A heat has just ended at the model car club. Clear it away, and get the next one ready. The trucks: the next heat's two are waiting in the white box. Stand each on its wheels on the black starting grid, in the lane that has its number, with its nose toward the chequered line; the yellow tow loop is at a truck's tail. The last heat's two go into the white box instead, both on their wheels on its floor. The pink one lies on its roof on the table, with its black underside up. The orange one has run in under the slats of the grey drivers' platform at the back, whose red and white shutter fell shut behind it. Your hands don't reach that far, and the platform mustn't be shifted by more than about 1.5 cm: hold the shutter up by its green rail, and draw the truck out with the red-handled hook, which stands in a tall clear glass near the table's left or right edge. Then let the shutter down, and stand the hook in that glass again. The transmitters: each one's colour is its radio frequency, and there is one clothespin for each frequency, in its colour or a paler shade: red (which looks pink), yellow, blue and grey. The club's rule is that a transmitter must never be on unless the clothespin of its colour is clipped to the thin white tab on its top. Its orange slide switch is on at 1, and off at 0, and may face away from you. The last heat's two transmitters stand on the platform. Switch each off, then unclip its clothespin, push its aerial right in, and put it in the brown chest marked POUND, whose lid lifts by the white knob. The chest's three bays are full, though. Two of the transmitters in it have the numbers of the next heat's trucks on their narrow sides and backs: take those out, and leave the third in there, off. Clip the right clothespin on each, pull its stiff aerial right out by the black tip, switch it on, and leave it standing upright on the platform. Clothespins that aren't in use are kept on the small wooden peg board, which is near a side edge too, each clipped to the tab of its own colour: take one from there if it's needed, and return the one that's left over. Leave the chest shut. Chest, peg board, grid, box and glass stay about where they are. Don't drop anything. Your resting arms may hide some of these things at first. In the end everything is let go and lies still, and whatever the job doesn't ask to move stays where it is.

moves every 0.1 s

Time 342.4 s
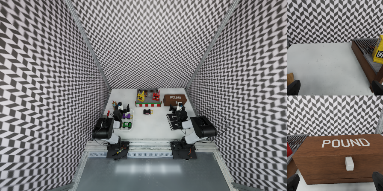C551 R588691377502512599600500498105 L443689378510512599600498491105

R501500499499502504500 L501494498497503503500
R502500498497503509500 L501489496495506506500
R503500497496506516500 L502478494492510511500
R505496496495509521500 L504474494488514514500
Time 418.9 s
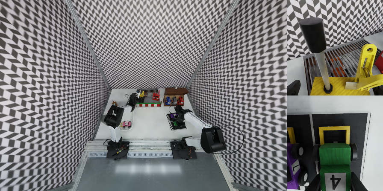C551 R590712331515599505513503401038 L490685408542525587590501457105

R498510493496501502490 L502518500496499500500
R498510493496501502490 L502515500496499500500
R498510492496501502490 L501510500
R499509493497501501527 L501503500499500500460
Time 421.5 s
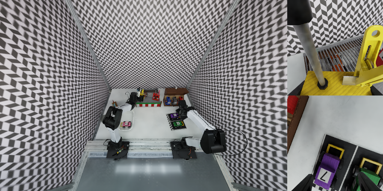C551 R599700351527591533549517414064 L491682408540534585591500458080

R520490551519479483500 L500472501506501498490
R518489551520479483500 L501476502505500498490
R518488549521479483500 L500485502503500499490
R516488548522479484500 L500496501
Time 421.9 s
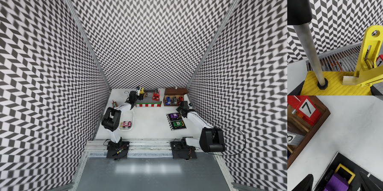C551 R604702361530582549567519428064 L491674408541528587591500458080

R515487547523479484500 L500503500
R512487546523478485500 L500504500
R510486545524477485496 L500504500
R509484544525477485500 L500504500
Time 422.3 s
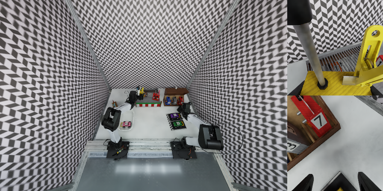C551 R610706368528571564581518444062 L491674408541528587591500458080

R508483542526476485495 L500504500
R507482541526476485500 L500503500
R507480539527475485500 L500503500
R506478538528475484500 L500503500
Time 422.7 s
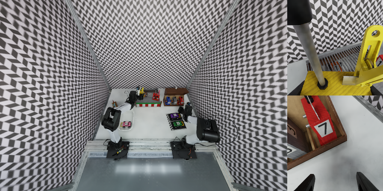C551 R614711374521560577592515463059 L491674408541528587591500458080

R505476536528476485500 L500503500
R502473533527478485500 L500503500
R500470530525480487500 L500503500
R498468524521485489500 L500503500
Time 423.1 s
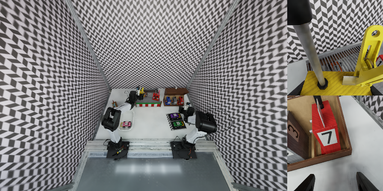C551 R617713380511547587598511481059 L491674408541528587591500458080

R498471520519487491494 L500503500
R499474518518488491494 L500503500
R501480517516489491500 L500503500
R502481517516489491500 L500503500
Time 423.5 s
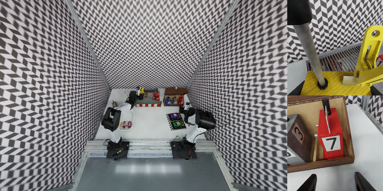C551 R617713382505540591599507491054 L491674408541529587591500458080

R501478518516489491500 L500503500
R501475517515491493500 L500502500
R500473516514493494500 L500502500
R499473514512495495500 L500502500
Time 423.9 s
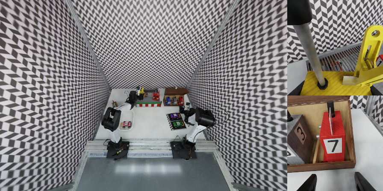C551 R617713384501535594600504497054 L491674408541529587591500458080

R500477512510496496500 L500502500
R501479511509497496500 L500502500
R501480510509498497500 L500502500
R501482509508498497500 L500502500
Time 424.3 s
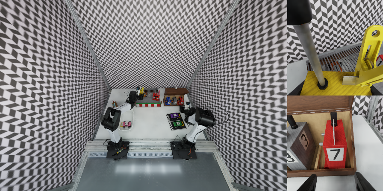C551 R617709386500530595600502500054 L491674408541529587591500458080

R501489505505499498500 L500502500
R501495503
hold
hold
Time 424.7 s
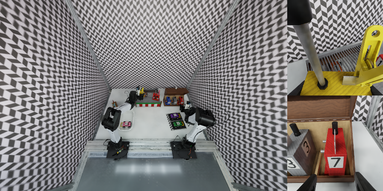C551 R617707387499527596600501501054 L491675408541529587591500458080

hold
hold
R500505507 L494501488
R500508515 L488502477
R500508518 L482500464
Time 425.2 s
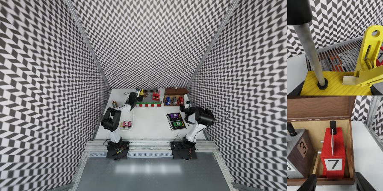C551 R618708390499527596600501501054 L489681404540534585591500458080

R500506516 L480487459503500499490
R498503514 L481475460507501497490
R498503513 L481474461507501497490
R498503513 L480482459505500498490
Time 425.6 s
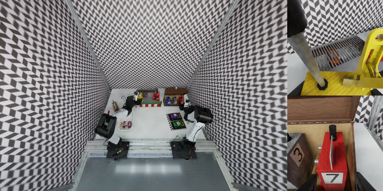C551 R618709395498525597600500502054 L485677391543529586589500455080

R498504511 L477493460
R499506507498502501500 L486492464
R499507502497502501500 L496489468500497500490
R498508500497502502500 L510483471500496500490
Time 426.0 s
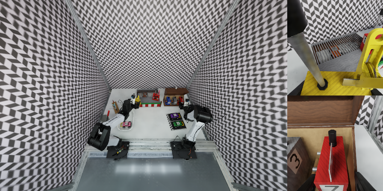C551 R618708397499525597600499501054 L481674380541529586590501457080

R498506499497502502500 L521479472500494499490
R498506499497502502500 L521481479499493499490
R498506499497502502500 L520482483498490498490
R498505499498501502500 L519477486499488498490
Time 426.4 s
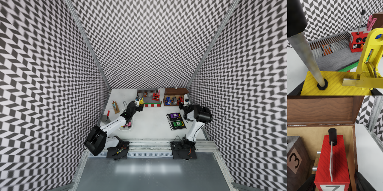C551 R618709397500526597600500501054 L492672371540531586590502457080

R499504499 L523471485501487497490
R500502499 L525479484502487496490
R500502499 L523490485501486496490
R499502499 L522503487500485497490
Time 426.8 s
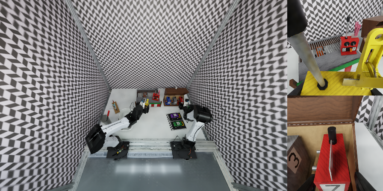C551 R618709397500527596600501500054 L504669364536530588592502461080

R499501499499500500460 L520513489500486497490
R499501499499500500460 L518515491502486496490
R499501499500500499466 L516514493503487494490
R500501499500500499467 L516515493504487493490
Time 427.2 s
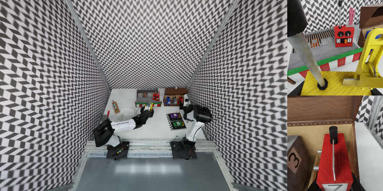C551 R618710397500527596600501500034 L513679359530533590594505467080

R500501499500500500467 L516518492504488493490
R500501499500500500467 L516520492504488493490
L516522492503489493490
L516522492503489493490
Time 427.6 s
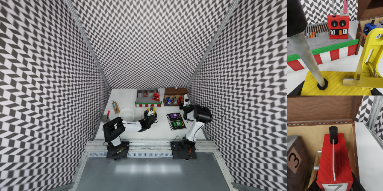C551 R618710397500527596600501500034 L520690355525533591596505472080

L515517494504490493490
R500496499 L510513498504491492490
R500490499 L505511501504491492490
R499484499 L500510504504492492490
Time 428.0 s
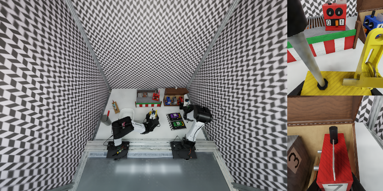C551 R618709397500527596600501500034 L524699353522532592597504475080

R498479499 L499511503503493494490
R497472500 L498510502503495495490
R497466502 L497510502503495496490
R497461503504500498490 L496509501502496496490
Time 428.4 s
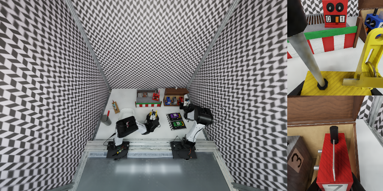C551 R617708396501532595600502499034 L526704353521530593597501477080

R497456504505499498490 L494510500502496498490
R498460505506499498490 L493506500501496498490
R500466505507499498490 L493504500501496499490
R500470506507499498490 L492503499501496500490
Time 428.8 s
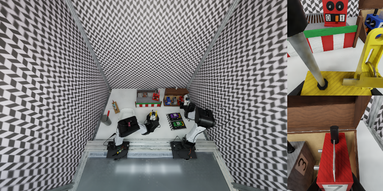C551 R616705395501534594600503498034 L526705353522529593597500477080

R500472507508499498490 L492503499501496500490
R500472507508499498490 L492504499500497500490
R501472507508499497490 L492504499500497501490
R501472507508499498490 L493504499500497501527
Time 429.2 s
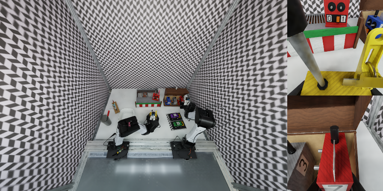C551 R616703395501533594600502498034 L525705354521528594598498479081

R501475507507499498490 L494504499500498501527
R501482506506499498490 L495504499500499502524
R500490504503499499490 L497505499
R500496502 L500505499
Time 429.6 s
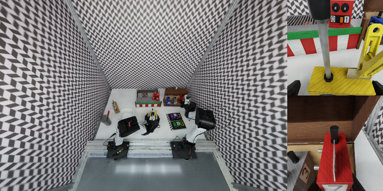C551 R617698396501529596600501499034 L524705354519527595598498481105

R500497502 L501504499
R500497502 L501503499
R499497502 L501503499
R499497502 L499502492
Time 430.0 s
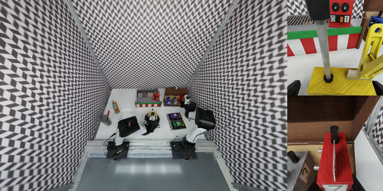C551 R617698396501529596600501499034 L524705353519527594598499481105

R500497502 L498501485
R500497502 L496499480
R500497502 L494495479
R500498501 L492489477500498498500
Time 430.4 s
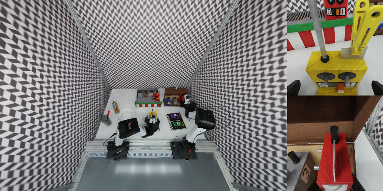C551 R616698397500529596600501499034 L524708347521529593597503478105

L491485476500497497500
L491486479500497497500
L490489483500496497500
L489492486501496498500
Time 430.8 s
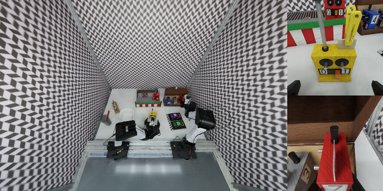C551 R616698397500529596600501500034 L523706339521529593597501477105

L489493488501496499500
L490492489501497499500
L492490492501497498500
L492490493501497498500
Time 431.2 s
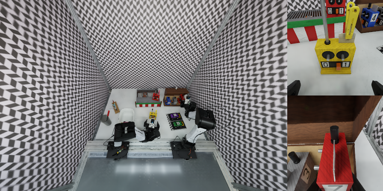C551 R616698397500528596600501500034 L522706335521529593598501478105

L493491493501497498500
L493491492501497499500
L493491494501497499500
L494491497501497498500
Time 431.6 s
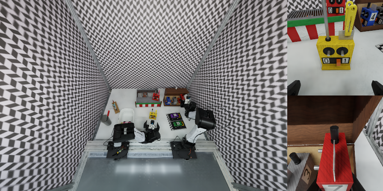C551 R616697397500527596600501500034 L521706332520530593598501478105

L495491501501497498500
R501502499 L496491502501498498500
R500502499 L496491502501498498500
R500502499 L497490502501498498500
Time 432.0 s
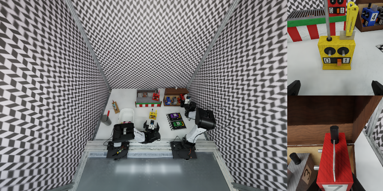C551 R616697397500527596600501500034 L521705332520529593598501479105

R500502499 L497492501
R501502499 L497496501
R501502499 L498499501
R501502499
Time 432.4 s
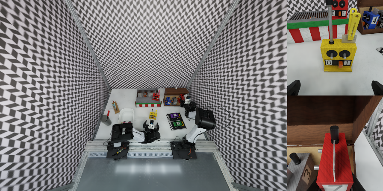C551 R616697397500527596600501500034 L520703332519529594598500480105

R500502499
R500502499
R501502499
R500502499
R501501489
R500501479
R500500465
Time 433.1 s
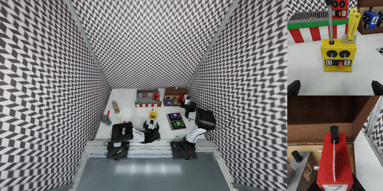C551 R616697394500527596600500499034 L520703332519529594598500480105

R499499455
R499498461
R496498461
R494499459498497501490
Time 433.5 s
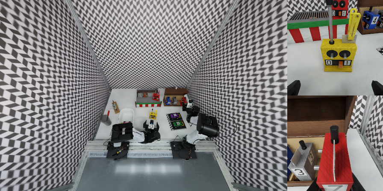C551 R618694382503525597600499497034 L520703332519529594598500480105

R493502459497497501490
R494502460496498502490
R494505461495497503490
R498510466493500504490
